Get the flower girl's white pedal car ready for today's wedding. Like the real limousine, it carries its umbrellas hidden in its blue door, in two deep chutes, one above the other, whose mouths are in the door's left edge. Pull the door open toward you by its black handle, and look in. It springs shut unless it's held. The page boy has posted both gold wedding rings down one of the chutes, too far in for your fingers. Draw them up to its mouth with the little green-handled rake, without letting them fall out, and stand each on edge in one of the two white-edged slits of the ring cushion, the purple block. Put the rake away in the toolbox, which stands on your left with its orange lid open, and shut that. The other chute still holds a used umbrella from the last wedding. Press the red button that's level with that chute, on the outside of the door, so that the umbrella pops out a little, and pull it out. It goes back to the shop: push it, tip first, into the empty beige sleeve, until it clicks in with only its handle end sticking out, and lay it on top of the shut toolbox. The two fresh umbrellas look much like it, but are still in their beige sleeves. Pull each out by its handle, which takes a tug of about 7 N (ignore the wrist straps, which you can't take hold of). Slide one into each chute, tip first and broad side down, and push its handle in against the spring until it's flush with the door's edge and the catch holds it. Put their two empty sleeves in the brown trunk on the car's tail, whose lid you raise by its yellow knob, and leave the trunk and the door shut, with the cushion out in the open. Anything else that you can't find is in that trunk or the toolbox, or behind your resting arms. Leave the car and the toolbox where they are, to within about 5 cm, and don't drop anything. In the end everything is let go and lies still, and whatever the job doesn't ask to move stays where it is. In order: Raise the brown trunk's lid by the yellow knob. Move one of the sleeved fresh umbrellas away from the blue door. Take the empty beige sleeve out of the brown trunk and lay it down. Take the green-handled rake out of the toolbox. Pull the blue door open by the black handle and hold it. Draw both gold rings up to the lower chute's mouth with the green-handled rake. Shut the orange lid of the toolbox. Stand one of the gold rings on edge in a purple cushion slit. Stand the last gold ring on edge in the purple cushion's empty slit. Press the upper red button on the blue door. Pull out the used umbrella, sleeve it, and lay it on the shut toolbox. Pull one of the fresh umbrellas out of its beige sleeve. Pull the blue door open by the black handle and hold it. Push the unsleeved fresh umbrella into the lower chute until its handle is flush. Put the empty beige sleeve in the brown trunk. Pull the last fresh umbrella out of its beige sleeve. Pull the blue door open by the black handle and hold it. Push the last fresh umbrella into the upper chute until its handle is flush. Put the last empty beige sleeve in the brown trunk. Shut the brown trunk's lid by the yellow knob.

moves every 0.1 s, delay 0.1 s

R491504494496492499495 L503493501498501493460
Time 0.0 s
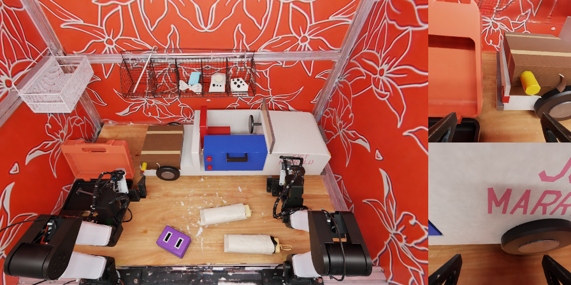C550 R571700371510545589599489494092 L419692365502521598600495499092

R481508487493485498495 L506486502495502485460
R473506482491478497500 L509478503495502478477
R468503479492474496500 L512474505496503474500
R466498479492471496500 L511489503492503473500
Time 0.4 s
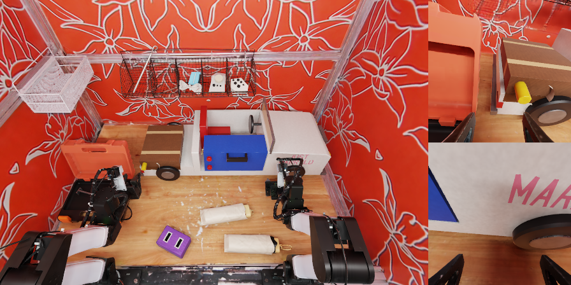C550 R567701368500550587599488507088 L420686365506520598598483498052

R465497478492470495500 L511500502490504474500
R464497477492469495500 L510504503490503474500
R463494479493469496500 L510502504491503474500
R464492480493470496500 L511500505492502474500
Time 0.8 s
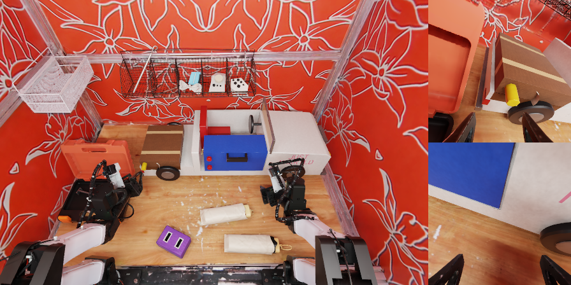C550 R558700362480556580593485534088 L423686365514527595591459498051

R465492479493471497500 L510499505492502474500
R467492478494471497500 L510496504494501475500
R466492477494471497500 L509492503495501477500
R467492476493472497500 L506491504498501483500
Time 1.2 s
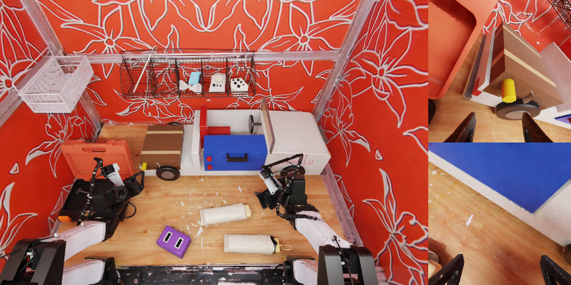C550 R549698357463562569581486557088 L426688365521531593579439502051

R467492476493472497500 L504490504499501489500
R468492476493472498500 L502490505501500494500
R469494475492472498500 L501489505502500497500
R470496474492473498500 L501489505502500498500
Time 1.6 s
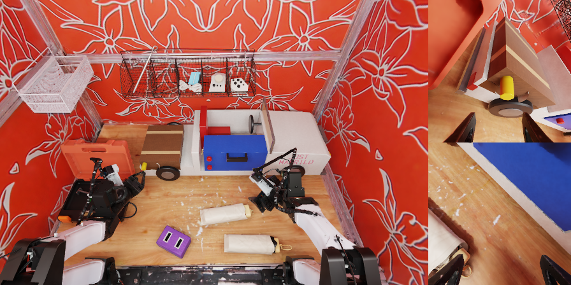C550 R541696352450568554563487576088 L427688365524532592573431505051

R470496473492473498500 L501489505503500498500
R471495473492473499500 L501488505503500499500
R471495474492473499500 L500488505503500499500
R472496474492473499500 L500488505503500499500
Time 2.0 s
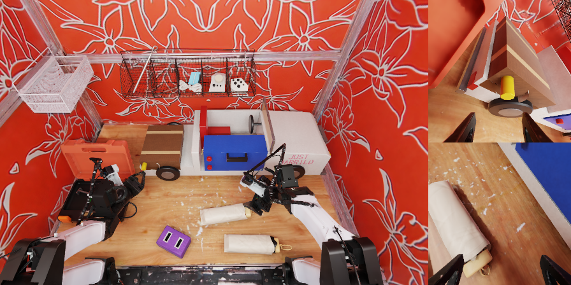C550 R533695347441573535542491590088 L427689365524532592572431505051

R472496473492473499500 L500488505503500499500
R473497473492474499500 L501488505503501499500
R473498473492474499500 L501488505503501499500
R473500474492475499500 L501488505503501499500
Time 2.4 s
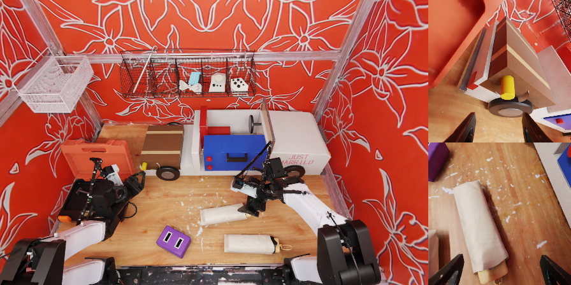C550 R524695342437576515518495598088 L427689365524532591572431505051

R474502477492477500500 L500488505503500499500
R482500482494483501500 L500488506503500499500
R485500483494486501500 L500489505503500499500
R487499484494487501500 L500492503
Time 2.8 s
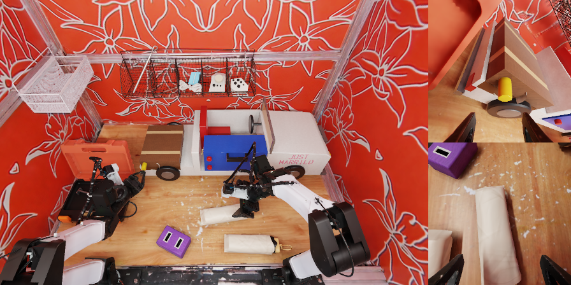C550 R518697337438578499498500600088 L427688365525532592572431505051

R486500485494487501500 L500492503
R487500486494489501500 L500493503
R490499486495491501500 L500493503
R492496488495493502500 L500492503
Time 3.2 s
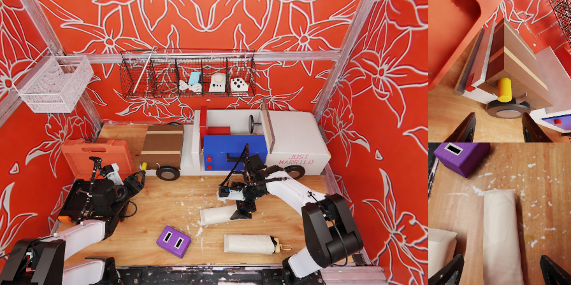C550 R514699335440579491488503599088 L427688365525531592572431505051

R495495491496495502500 L500492503
R497495496498497502500 L500492503
R498496498500498501500 L500492503
R499496501501499501500 L500492503
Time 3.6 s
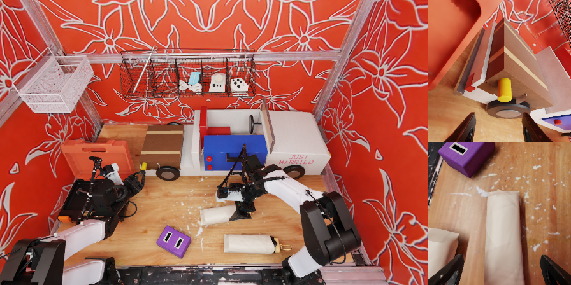C550 R513699335440579489485503599088 L427688365525531592572431505051

R499496502502500500500 L500493503
R500497501 L500495502
R500497499 L499496501
R500496497 L499497501
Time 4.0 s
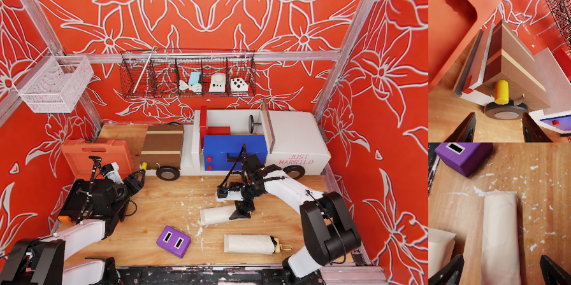C550 R513699336440580491485501599088 L427686366525530592572430504051

R500496496 L499497501
R500496495 L500497501
R500496495 L500497501
R500496495 L500497501
R500496495 L500497501
R500496495 L499497501
R500496496 L499497501
R500496497 L500497501
R500497497 L500498500
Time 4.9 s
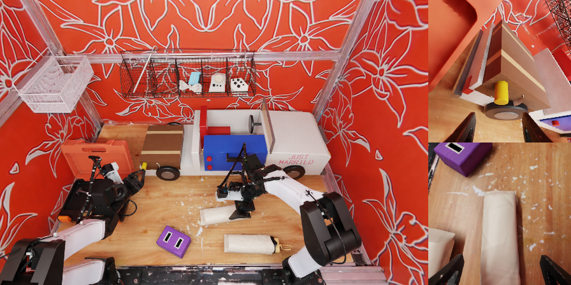C550 R513699336441580491485500599088 L427686366525530592571430504051

R499497498 L500498500
R499497498 L499498500
R499497498 L499498500
R500497499 L500498500
R500497499 L500498500
R500497499 L500498500
R500497499 L500498500
R500497499 L500498500
R499497499 L500498500
R499497500 L499498500
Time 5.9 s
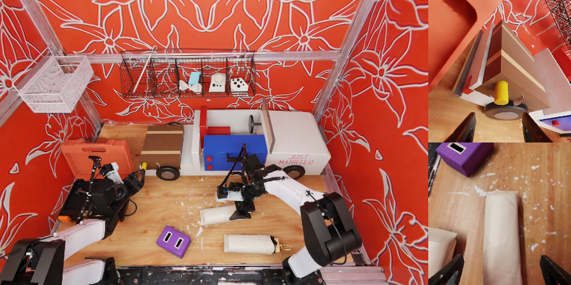C550 R513699335441580490485501599088 L427686366525530592571430504051

R499498500 L500498500
R499498501
R499498501
R499498501
R499498501 L502495512504499500500
R499498501 L504491524507498500500
L506498532505498500500
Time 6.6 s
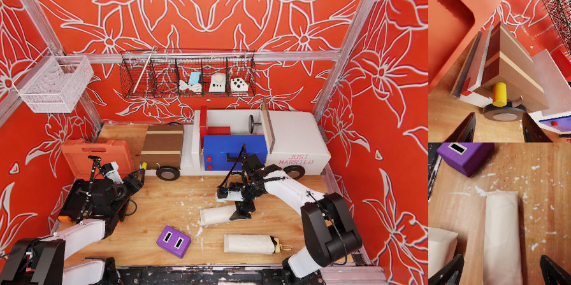C550 R514698335441580490485501599088 L427686367525529592571430503051

L508503532503499500500
L505502521
L502500510
L500498503501499501495
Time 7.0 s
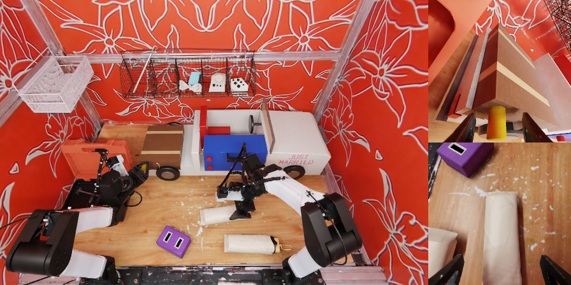C550 R513698335441580490485501599088 L429687376525527593571430501051

L501500502500499501495
L501502501500499501490
L501502501499499501490
L501503500499500501490
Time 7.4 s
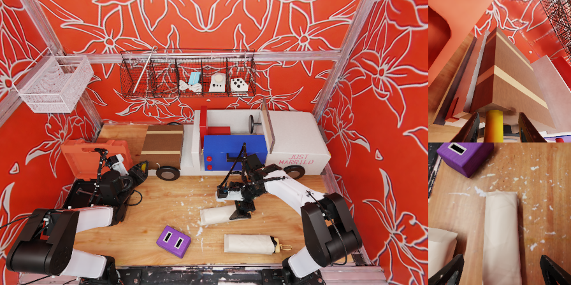C550 R513698335441580490485501599088 L429686376524526594571430501038

L501503500499500501490
L501503500499500501490
L501503500499500501490
L501503500499500501490
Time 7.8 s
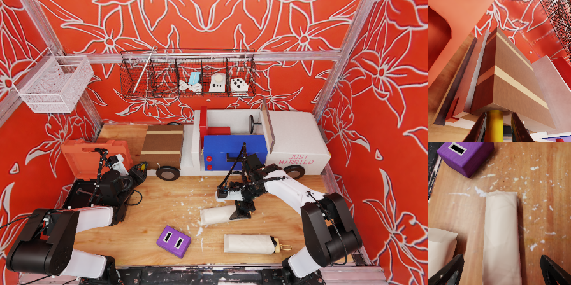C550 R513698335441580490485501599088 L429686376524526594571430501026

L501502500500500501490
L503501500500501500490
L503500500500501500491
L503500500500501500495
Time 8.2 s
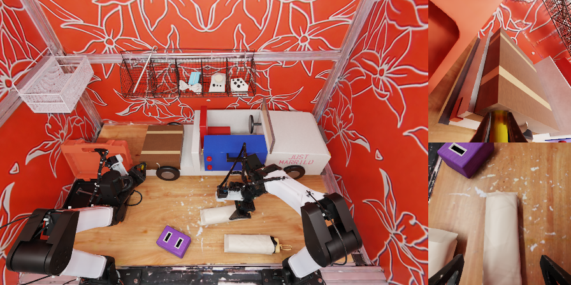C550 R513698335440580490485501599088 L428686376522527594572430503018

L503500500500501500495
L503501498498501506495
L502501496496501512505
L501502494493500517500
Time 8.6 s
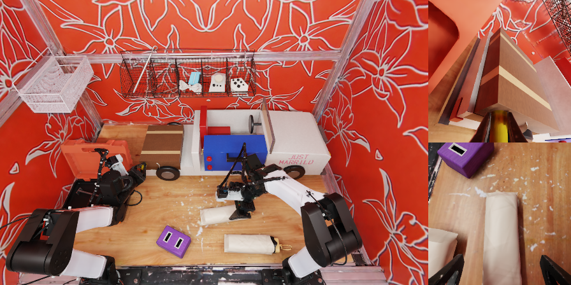C550 R513698335440580490485501599088 L428685376521527594573432503018

L500505493491500521500
L501500493491499524500
L502495493492499527500
L504492493492499529500
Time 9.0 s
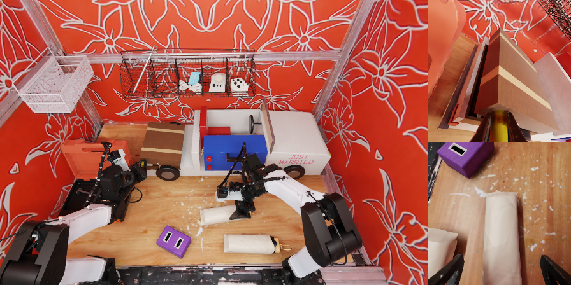C550 R513698335440580490485501599088 L430679376516531594585447503018

L504490493492498529500
L504490494493497530500
L505489494493497530500
L506492494493497530500
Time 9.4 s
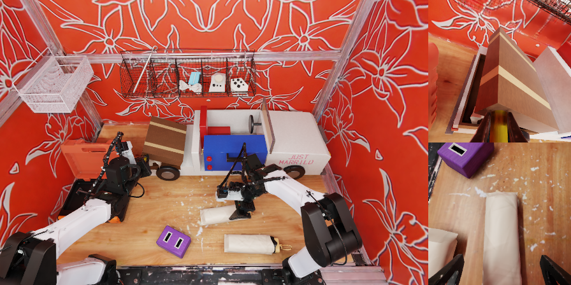C550 R513698335440580490485501599088 L434672376509534593595467503018

L507494495493496531500
L508496495493496531500
L508496496493495532500
L509496496494495532500
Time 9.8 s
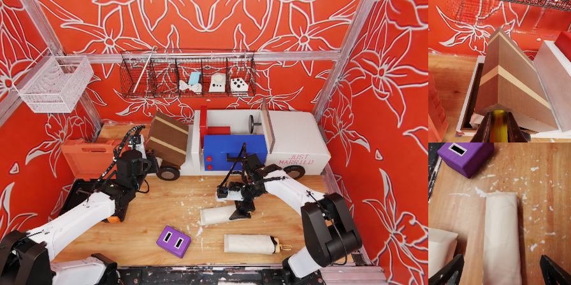C550 R513698335440580490485501599088 L442664376500536593600496502018

L510496496494495532500
L510498496494495532500
L511498496495495532500
L512499496495495533500
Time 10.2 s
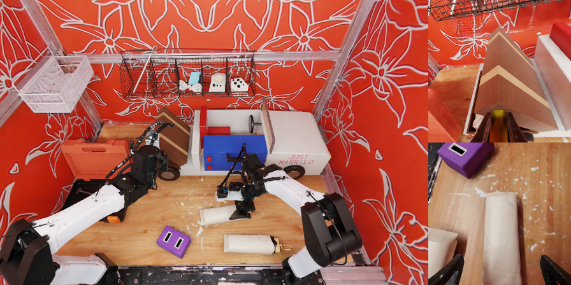C550 R513698335440580490485501599088 L449660376492536593598518502018

L513499496495495533500
L514500496496495534500
L514501496496495534500
L515502496496495534500
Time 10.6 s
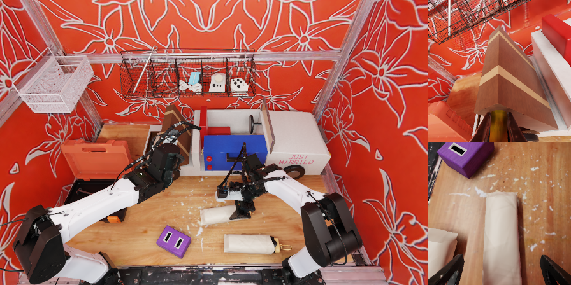C550 R513698335440580490485501599088 L459657377482533593589545502018

L516503496496495535500
L517505496497495533500
L519507496497496531500
L520508496497496531500
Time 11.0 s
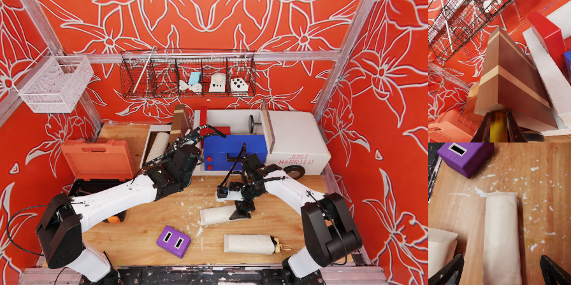C550 R513698335440580490485501599088 L467656377475528593577564502018

L520509496498496530500
L512508496498497524500
L506507497498497518500
L504507497498498514500
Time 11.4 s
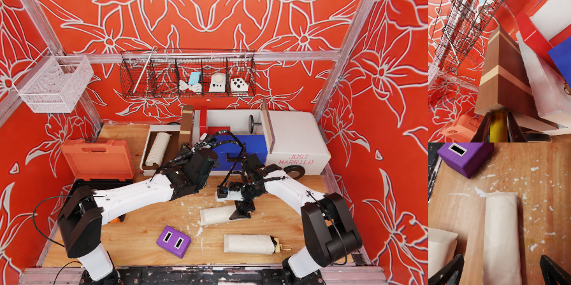C550 R513698335440580490485501599088 L474657377469523592563578502018

L499506496498498510500
L494505495498499506500
L491505495497499503500
L488504495497500502500
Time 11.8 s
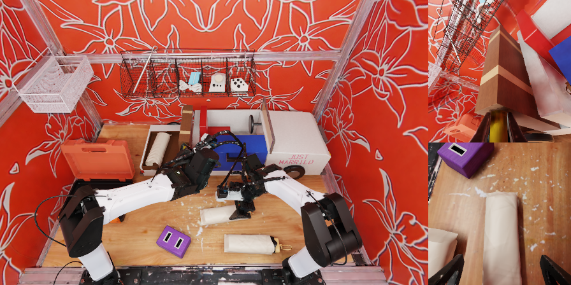C550 R513698335440580490485501599088 L474657377468522592561579503018

L485504494497500501500
L486504494497500501533
L487505494497498502533
L489506495498498503520
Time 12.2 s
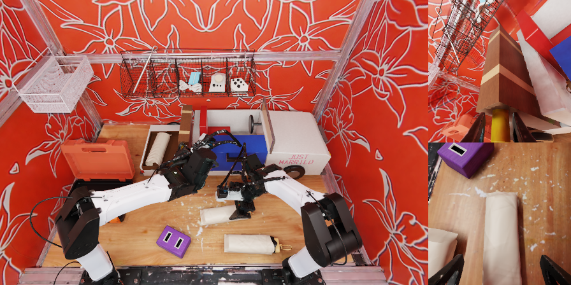C550 R513698335440580490485501599087 L473657376469523592563578502040

L491508496497498503500
L491507497498498503500
L491507497498498503500
L494507498498499502500
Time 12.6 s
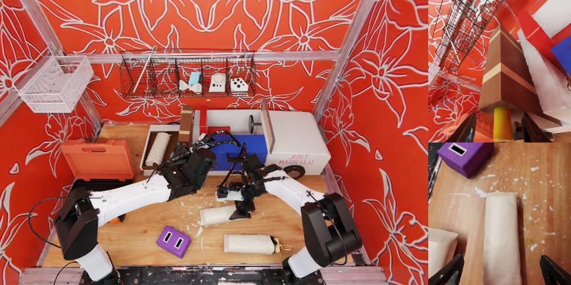C550 R513698335440580490485501599088 L472657376469523592563578501050

L497506500
L500506501498500501500
L499506501
L499506501
L498506501
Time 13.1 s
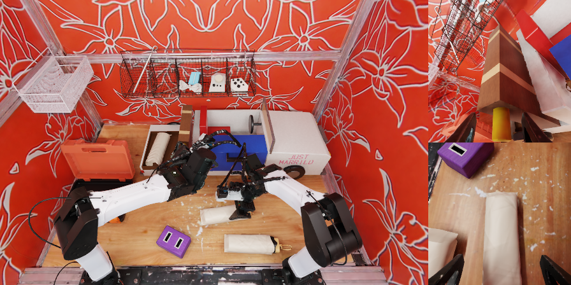C550 R513698335440580490485501599088 L473657376470524592563578500050

L498506501
L498505501
L498505501
L498505501
L497505501
L497505501
L498505500
L498505500
L498505500
L498505501
L498505501
R494514501501501501500 L497505501
R488526502501502501500 L497506500
R487531501 L498506500
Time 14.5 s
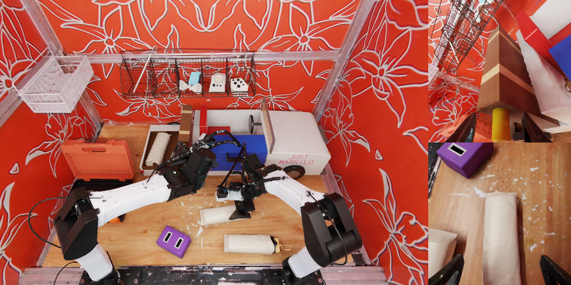C550 R513699335440579491485500599087 L473657376470524592563578500050

R491535497 L498506500
R496533497497502498500 L497506500
R499532494497501498500 L497506500
R499525496497501497500 L497506500
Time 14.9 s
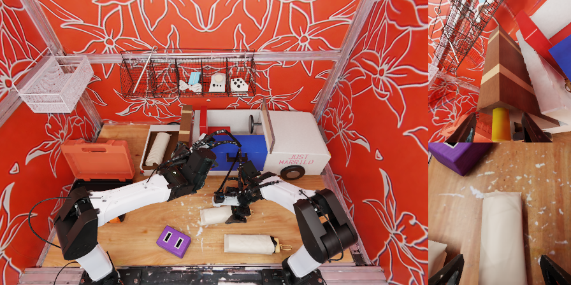C550 R510707334439579491486500599087 L473657376470524592563578500050

R500524495497501497500 L497506500
R500522495497500497500 L497506500
R502524494497501497500 L498506500
R502523494497501497500 L498505500
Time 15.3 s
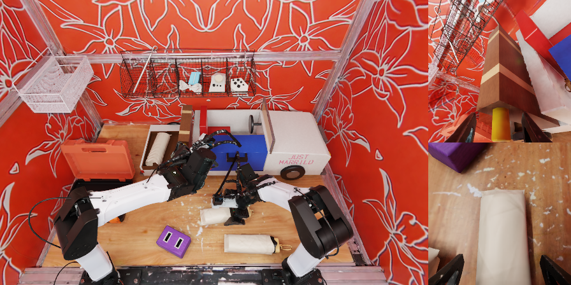C550 R509710334439579490486501599087 L473657376470524592563578500050

R503519495497501497500 L499505500
R502515496498500497500 L499504501
R502510498499500498500 L499504500
R501505501500500499500 L500504500
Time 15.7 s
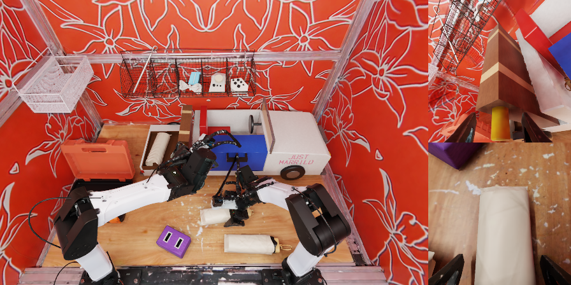C550 R509712334439579490486501599087 L473657376470524592563578500050

R501505500 L500504500
R501506500 L499504501
R501506500 L499504501
R501506500 L500504500
R501506500 L500504500
R501506500 L500504500
R501506500 L499504501
R502506499 L499504501
R502505499 L499504501
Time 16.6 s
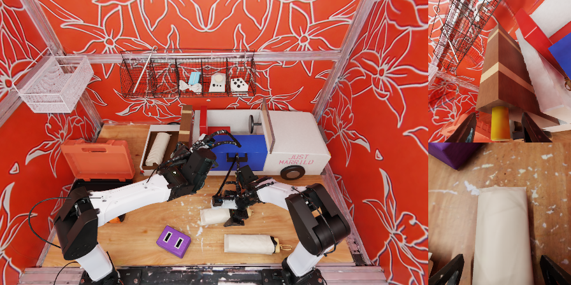C550 R509712334439579491486501599087 L473657376470524592563578500050

R502504499 L500504500
R502504499 L500504500
R502504499 L500504500
R502504499 L500503500
R502504499 L500503500
R502503499 L499502500
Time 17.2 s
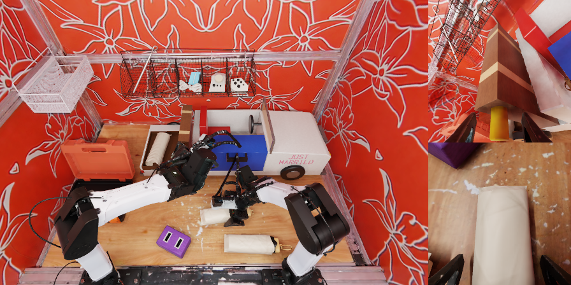C550 R509712334439579490486501599087 L473658376470524592563578500050

R501502499
hold
hold
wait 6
R501501499500500499460
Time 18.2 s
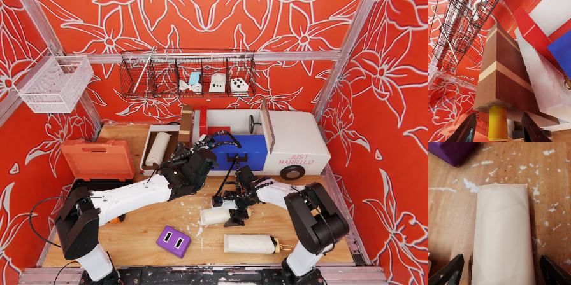C550 R509713334440579490486501599087 L473658376470525592562578500050

R500500499500500500460
R500500500500500500460
R500500499500500500460
R500500499500500500460
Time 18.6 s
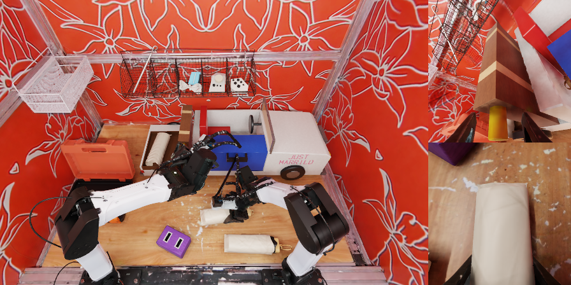C550 R509713334440579491486501599058 L473658376470525592562578500050

R500500499500500500460
R502485499499502500490 L500497486
R503470499498504500490 L500493471499499499500
R505455500498506500490 L500489459498498498500
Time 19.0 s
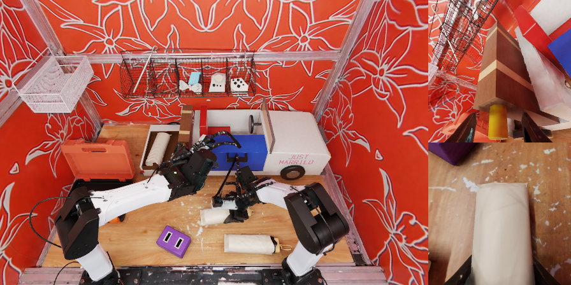C550 R509713334440580490486502599058 L473659375469525592562579499050

R502458502499505501490 L498486465499498497500
R509466508502511503490 L484493479495498491529
R519479510502518503490 L472506490489499487529
R529484510502524502490 L464514498484500482515
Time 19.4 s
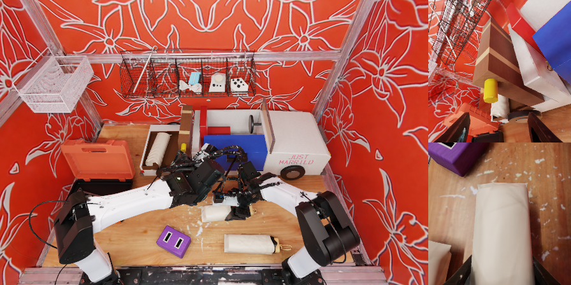C550 R513705334441580495495503600058 L473659366470531590564577495079

R531484511503526502490 L461521501480501479500
R530482513505526503490 L464523505480501477500
R531482514505527503490 L469524507480502475500
R532484511504527503490 L475523514481502473500
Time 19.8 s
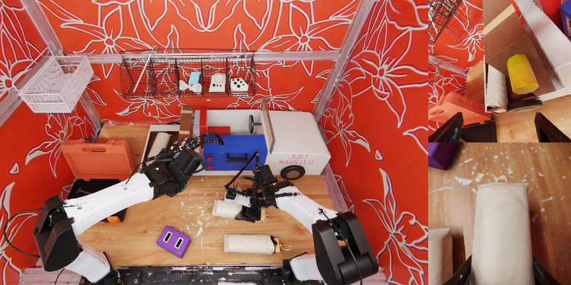C550 R523703334442581508519503598058 L460663369473549583576563488079

R533485509503527502490 L480520519482503472500
R532486507503525502490 L485518524484502472500
R531487505502524502490 L490515527486502473500
R523489504502519502490 L500510523490503477500
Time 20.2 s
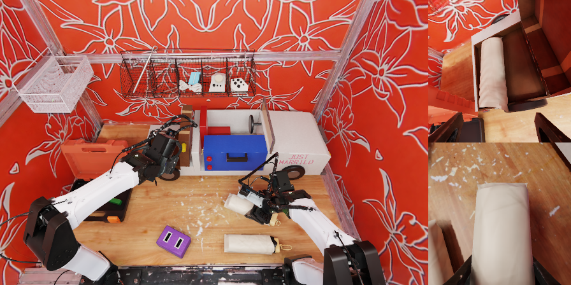C550 R534701335447581525545502589058 L448670376482567572590541484079

R522490503502518501490 L501512525491503478500
R524490504502519501490 L500512527491502477500
R523489505503517501490 L500507526493502480500
R522489506504517501490 L494505528494499482500
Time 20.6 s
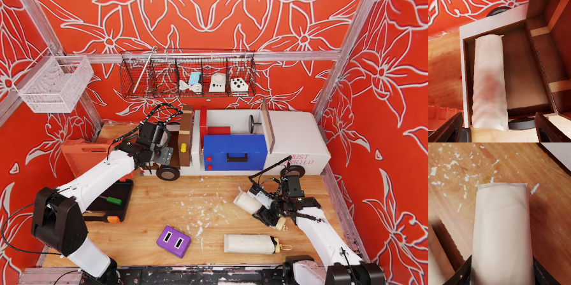C550 R542701335453581534561503579058 L444676385494576564596521484079

R520490505504516501490 L493504528495499484500
R522490505504517501490 L489504533496498484500
R516490505504512501490 L492503523497498488500
R521489506504515501490 L500501510498500491500
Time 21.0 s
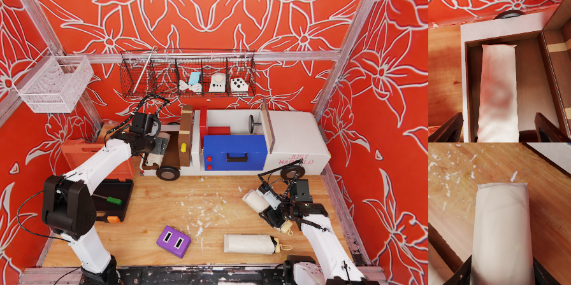C550 R549701335459582541574503568058 L438679396501580560599507489079

R526490505504519500490 L508497501500503494500
R534490505505525500490 L510494500501504495500
R536490504506526500490 L509493500501503496500
R537490504506527500490 L508493500501503497500
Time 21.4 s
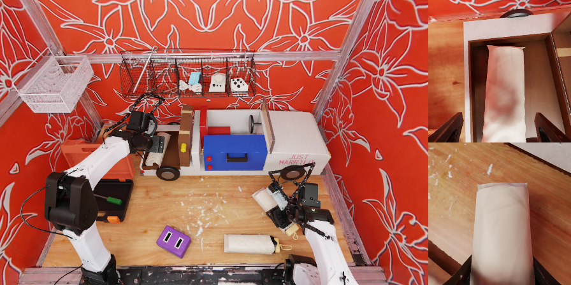C550 R558700334469582549586502552058 L437680397503581558599504491079

R537490505505527499490 L507493501501503497500
R537489506506527499490 L506493499501502498500
R538489507507527498490 L504493498
R540489507508528497490 L504493498
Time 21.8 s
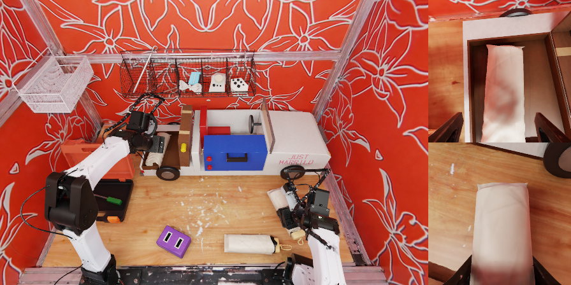C550 R570701333485582556597502523058 L437680397503581558599503490079

R541487508510528496490 L505493499502502498500
R541486509510529496490 L505493499
R542486508510529496490 L505493499
R541486507510529496490 L505493499502502498500
